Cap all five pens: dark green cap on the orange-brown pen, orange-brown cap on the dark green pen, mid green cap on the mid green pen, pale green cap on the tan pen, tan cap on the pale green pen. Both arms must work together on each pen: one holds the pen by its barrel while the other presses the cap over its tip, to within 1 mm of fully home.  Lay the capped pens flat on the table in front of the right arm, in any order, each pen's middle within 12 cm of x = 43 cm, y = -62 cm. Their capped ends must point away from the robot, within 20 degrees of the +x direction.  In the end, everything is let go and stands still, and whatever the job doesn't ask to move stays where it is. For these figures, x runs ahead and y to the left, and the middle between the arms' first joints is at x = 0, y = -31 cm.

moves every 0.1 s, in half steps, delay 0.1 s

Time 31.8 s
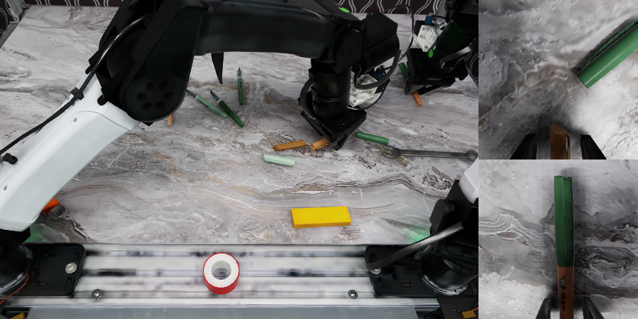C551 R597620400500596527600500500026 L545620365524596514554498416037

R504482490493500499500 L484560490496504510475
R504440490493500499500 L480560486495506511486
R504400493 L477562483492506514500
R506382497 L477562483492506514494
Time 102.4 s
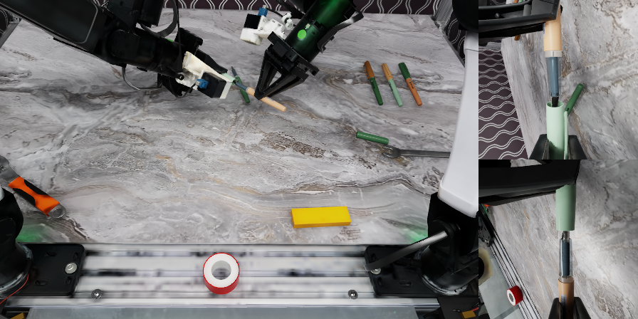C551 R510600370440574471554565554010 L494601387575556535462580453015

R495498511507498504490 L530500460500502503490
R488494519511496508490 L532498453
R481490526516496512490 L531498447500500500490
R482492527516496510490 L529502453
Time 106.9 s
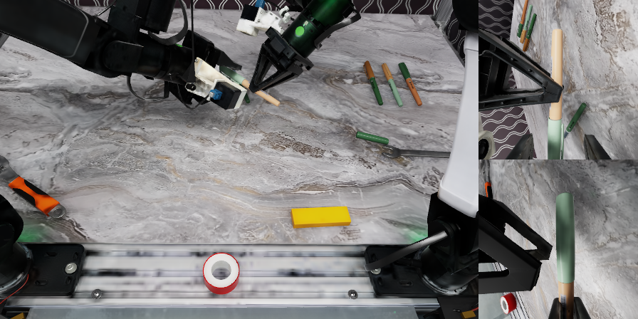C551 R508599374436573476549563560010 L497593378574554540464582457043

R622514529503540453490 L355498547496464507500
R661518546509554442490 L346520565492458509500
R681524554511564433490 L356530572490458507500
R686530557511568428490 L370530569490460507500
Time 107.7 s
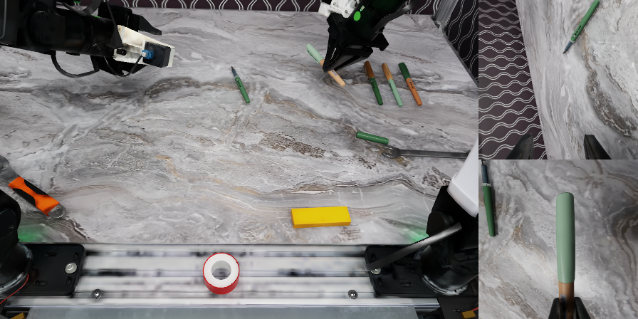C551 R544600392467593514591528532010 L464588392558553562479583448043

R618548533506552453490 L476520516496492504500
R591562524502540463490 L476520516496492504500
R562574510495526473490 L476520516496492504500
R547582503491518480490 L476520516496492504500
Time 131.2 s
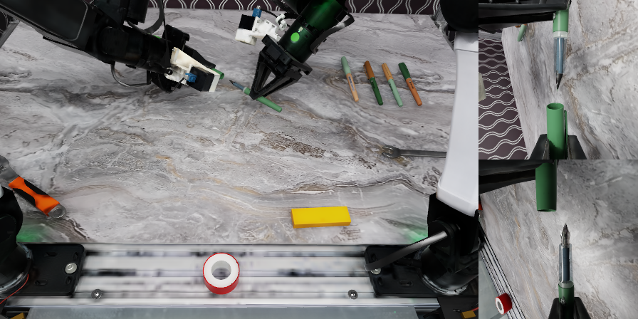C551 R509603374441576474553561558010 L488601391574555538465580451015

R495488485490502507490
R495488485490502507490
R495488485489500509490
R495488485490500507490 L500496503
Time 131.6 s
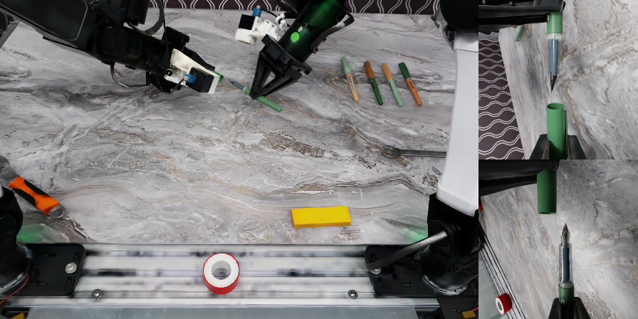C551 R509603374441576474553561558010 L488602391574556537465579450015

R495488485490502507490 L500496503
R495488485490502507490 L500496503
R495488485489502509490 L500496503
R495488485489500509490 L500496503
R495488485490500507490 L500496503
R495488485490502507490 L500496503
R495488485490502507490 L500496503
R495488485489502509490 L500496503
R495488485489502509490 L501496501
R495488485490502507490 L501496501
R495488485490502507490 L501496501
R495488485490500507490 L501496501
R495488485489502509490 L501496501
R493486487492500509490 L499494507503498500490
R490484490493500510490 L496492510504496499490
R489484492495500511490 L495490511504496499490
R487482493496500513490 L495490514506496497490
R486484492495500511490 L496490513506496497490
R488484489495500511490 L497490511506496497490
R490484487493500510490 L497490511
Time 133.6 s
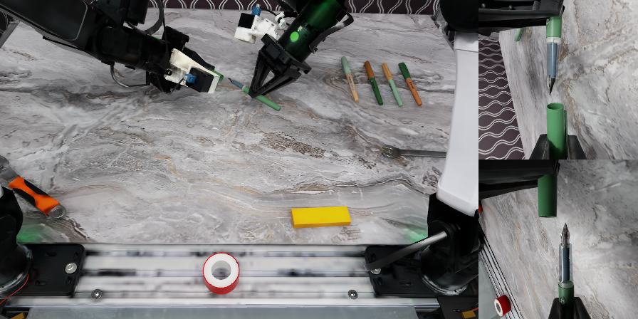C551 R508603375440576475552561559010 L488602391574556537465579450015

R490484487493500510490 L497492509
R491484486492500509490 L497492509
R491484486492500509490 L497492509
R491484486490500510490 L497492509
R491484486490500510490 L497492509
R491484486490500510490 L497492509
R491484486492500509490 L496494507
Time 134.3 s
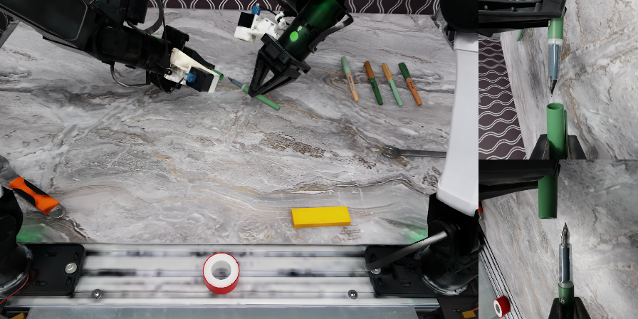C551 R508603375439576475552561560010 L488601391574555538465580451015

R491484486492500509490 L496496507
R491486486492500509490 L497498503
R493486487493500507490
R493486487493500507490
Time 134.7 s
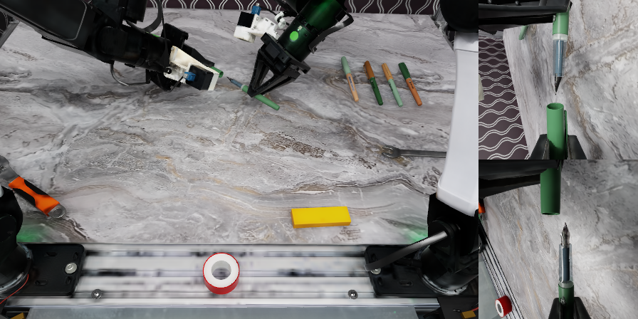C551 R508602375439575475552562559010 L488600392574554539466581452015

R496488487493500507490
R496486487493500507490
R496488487493500507490
R493488487493500507490
R493486487493500507490
R493488487493500507490
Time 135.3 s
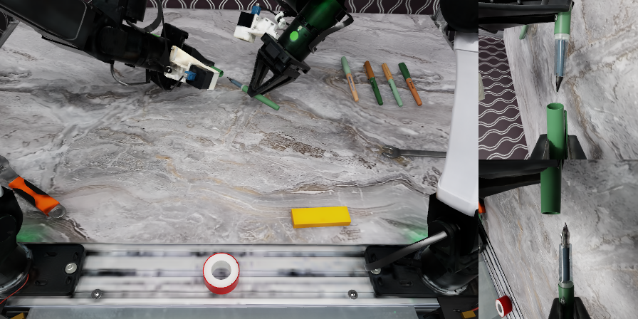C551 R508602375439575475551562559010 L488600392574554539467581451015

R494488489493500507490
R496488487493500507490
R496488487494500506490
R496488487494500506490
R496488487493500504490
R494488492494500506490 L496500501
R493488496496500507490 L493500504
R493488496497500509490 L493498504
R491490495497500509490 L493498504501498501490
R493490493496500507490 L497498503
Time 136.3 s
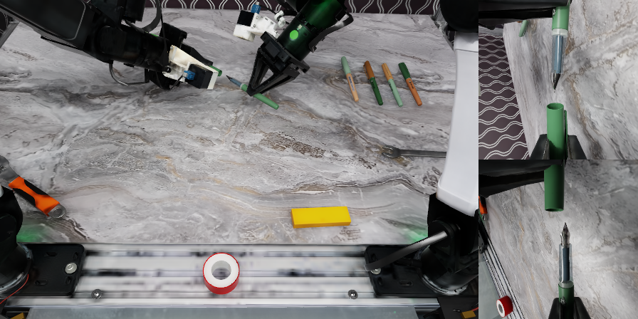C551 R507602375438574475551562559010 L487600393574555540467581451015

R494490492496500507490
R496490490494500506490
R496492490494500506490
R496490490494500506490
R496490490494500506490
R496490490494500506490
R496492490494500506490
R496492490494500506490
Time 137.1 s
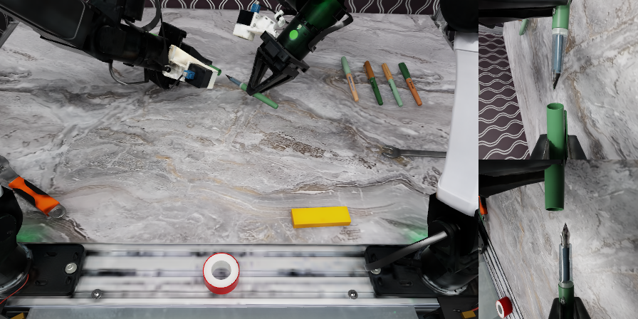C551 R507602375438574475551562560010 L487600393573555541467581451015

R496492490496500504490
R497494492
R497494492
R497494492
R497494492
R497494492
R498494493
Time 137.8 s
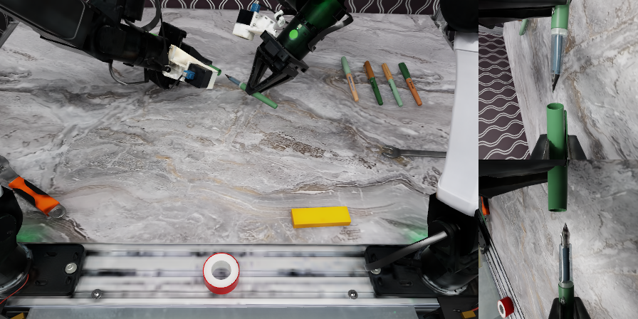C551 R507601375437573475550563559010 L487600393573555541467581451015

R498496493
R500496494
R500498494
R503498494
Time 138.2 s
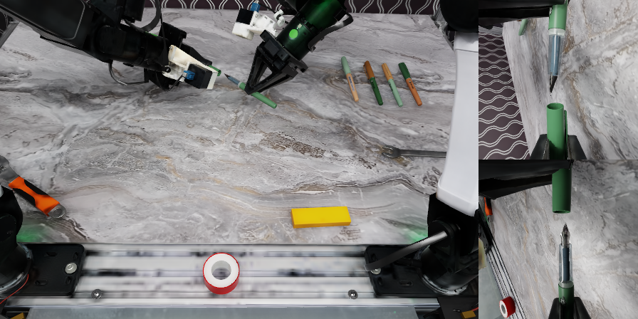C551 R506601375436572475549564559010 L487600393573555541467581451015

R503498494
R501498496
R503498494
R503498494
R503498494
R501498496 L501496501
R500496497499500501490 L504496501501502499490
L507496498
L513496496501504499490
L515496493501506499490
L517496491501506499490
L522496488501508499490
L525496485501508499490
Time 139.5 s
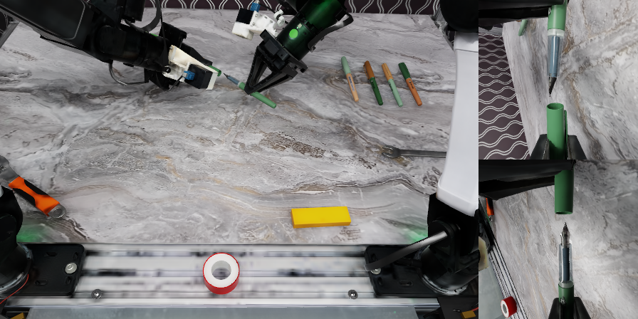C551 R506601375436572474549565559010 L487600393573555540466581451015

L525496485501508499490
L527498484501508499490
R499500504 L529498481501510499490
R499500504 L535498475501512499490
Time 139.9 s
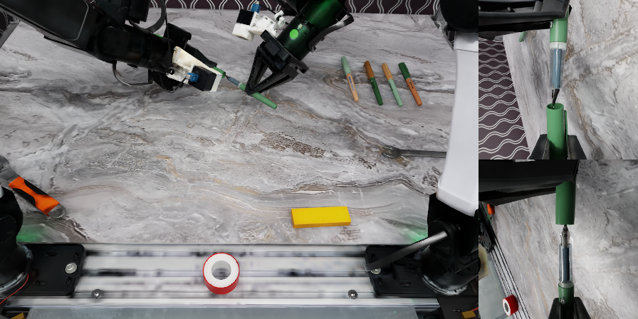C551 R506601374436572473549565558010 L489600392574555539465581452015

R499500504 L536498471501510499490
R497500506 L539498468501508499490
R490496513510498504490 L539496460501504499490
R486492520514498508490 L537496453500498497490
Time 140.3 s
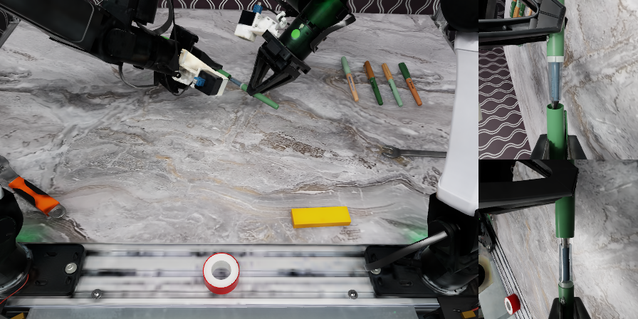C551 R507601374436572473550566556010 L492600390573556539462581455015

R482490527520498511490 L534496450497498494490
R479488533523498511490 L530498451493500493490
R484492534523498508490 L523502464491500492490
R488492533521498507490 L516504471490502490490
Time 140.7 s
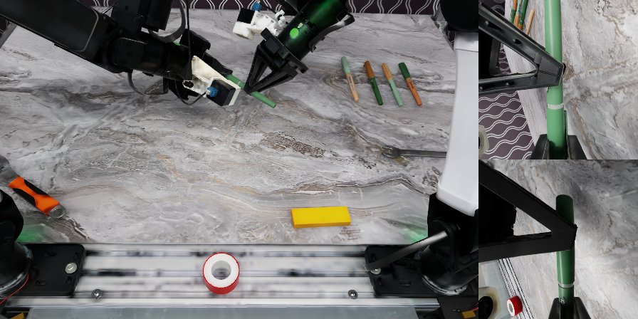C551 R506600374434570473548567556010 L496599385572556542461582458015

R488492533521498507490 L518504473490504490490
R488492533521498507490 L518504473490504490490
R486492531521498507490 L518504473490504490490
R489492531520498505490 L518504473490504490490
R489492531520500505490 L518504473490504490490
R489492531520500505490 L518504473489506492490
R488492530520500505490 L519504471489506492490
R488492530520500505490 L519504471490506490490
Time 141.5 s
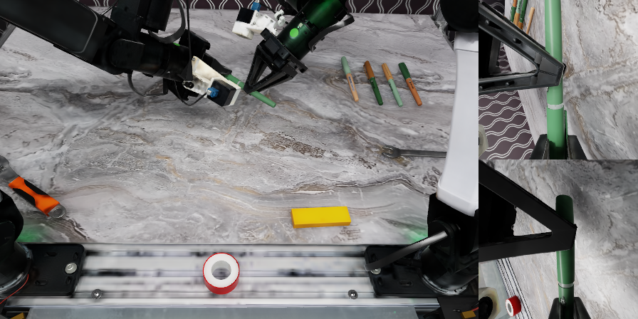C551 R506600374434570473548567557010 L496599385571556543461582458015

R489492531520500505490 L519504471490506490490
R489492531520500505490 L519504471489506492490
R489492531520500505490 L519504471489506492490
R489492531520500505490 L519504471490506490490
R489492531520500505490 L519504471490506490490
R491492530520500505490 L519504471489506492490
R491492527517500505490 L521504470487508490490
R491492524516500504490 L521504467487508490490
R492492523514500505490 L522506466487510490490
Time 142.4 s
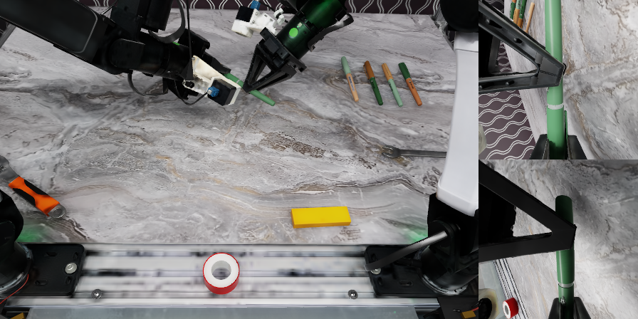C551 R505600375434570474547566559010 L495599386570556545461582458015

R492492523513500504490 L522506466486510489490
R492492523513500504490 L522506466486510489490
R492492523513500504490 L523506464486510489490
R492492523513500504490 L523506464486510489490
R492492523513500504490 L523506464486510489490
R492492520513500504490 L523506464486510489490
R492492520513500504490 L523506464486510489490
R493492521513500504490 L522504466487510490490
R493492521513500504490 L522504468490512490490
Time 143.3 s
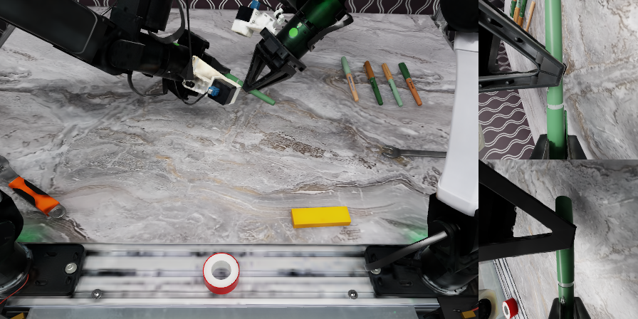C551 R505600375433570475547566559010 L495599386570556545463582456015

R493492521513500504490 L522504468491512492490
R492492520513500504490 L522502468493512493490
R492492520513500504490 L522502468493514493490
R492492520513500504490 L522502468493514493490
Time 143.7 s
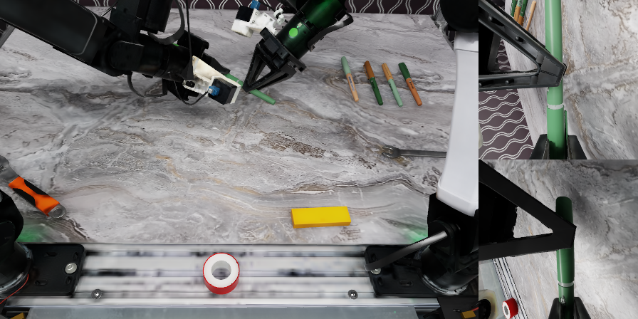C551 R505600375433570475547566559010 L495599386570556545464582455015

R482484533521500509490 L534502450490522490490
R473474546527500515490 L545500433487530488490
R456458566540498525490 L563498405481544485490
R441444585550496534490 L580496377478556482490
R437438592553496537490 L586494367477560481490
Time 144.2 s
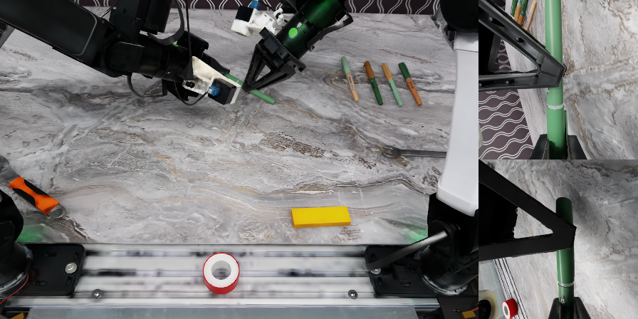C551 R505600375433570475547566559010 L495599386570555545464582455015

R433432596556496540490 L591494360474564481490
R437436592553496537490 L585494368476562482490
R441440587552496536490 L581494375477558481490
R459458563534498525490 L556498413484540488490
R475478537520500514490 L533498451490524493490
R482484527514500511490 L525500463494518494490
R489490520510500507490 L518500476497512497490
R489490520510500507490 L519500474496514496490
R488490521510500507490 L521500473496514496490
R488490521510500507490 L521500473496514496490
R486490520510500507490 L521500473496514496490
R488490521510500507490 L521500473496514496490
R488490521510500507490 L521500473496514496490
R488490521510500507490 L521500473496514496490
R488490521510500507490 L521500473496514496490
R492494514507500504490 L514500483497508497530
R497498506503500503490 L505500491499504499530
R499498501500500500490 L501502496500502500523
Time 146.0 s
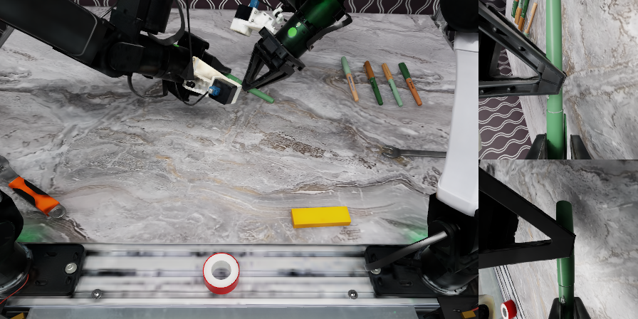C551 R504600377432570477546564561010 L496599384571555543465582454031

R508504480489500495490 L485504513503494503500
R511504474484500493490 L479504513504494504500
R511504474484500493490 L476500510504494504500
R515504476486502492490 L455486498504494504500
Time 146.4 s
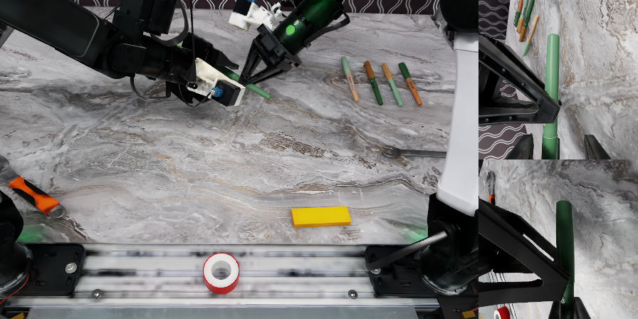C551 R503600379431570480545563564010 L498599383573555541465582454043

R518504478487502490490 L432472487503492506500
R548508491488514478490 L398468496503484506500
R576510501492526465490 L380474512502478507500
R622512520496546446490 L373500537499472510500
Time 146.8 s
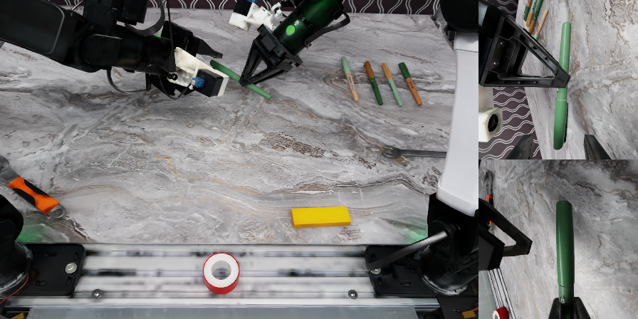C551 R505600380433572482548561563010 L488591382572551547470584455043

R659516534499562432490 L381520549495470511500
R682524542500576425490 L410532541495478511500
R690534541501584421490 L433530530496484510500
R686540537501586424490 L462524516499492510500
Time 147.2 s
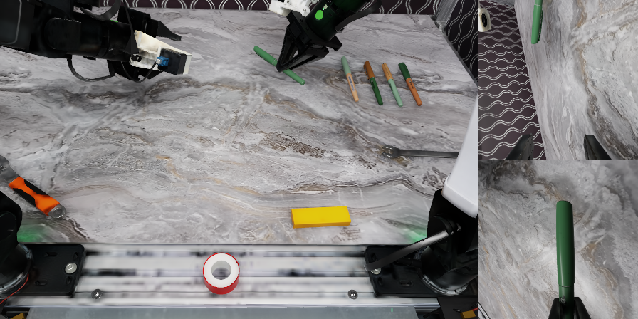C551 R525598390451587506577541549010 L472589389564552557477583450043

R680540537503586428490 L478524509499496510500
R652544532503574439490 L483524506499498510500
R629552527503564450490 L483524506499498510500
R589560514499546463490 L483524506499498510500
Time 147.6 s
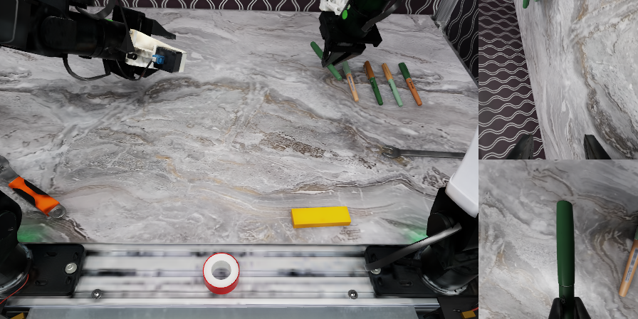C551 R547602399483595525598513517010 L471589389563552558478583449043

R559570504494530475490 L483524506499498510500
R540580499490518482490 L483524506499498510500
R532588492486512486490 L485522507499498507500
R531586488484510488490 L486520506499498507500
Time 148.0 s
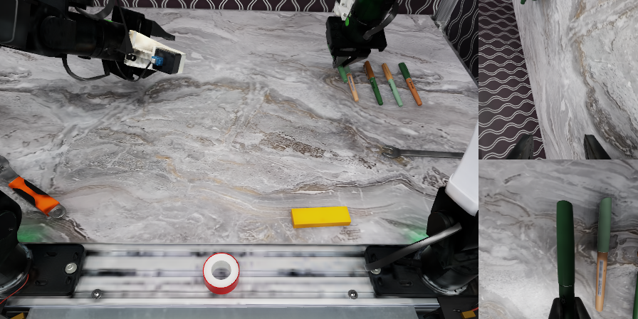C551 R553607404494595531600504505010 L470590390562553558476583449043

R529578487486510489490 L492514503
R527568484484508490490 L496508501
R524564478484508490490 L496508501
R523558473484506490517 L496508501
